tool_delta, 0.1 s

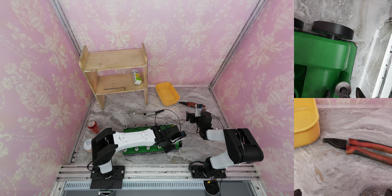R 353 797 503, -3 44 90, 100 2 3, 95. L 144 770 253, 39 91 13, 32 0 -95, 31. Camera 885, 0 77 63, 100 0 0

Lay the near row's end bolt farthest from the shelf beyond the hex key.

L500500500500500500495
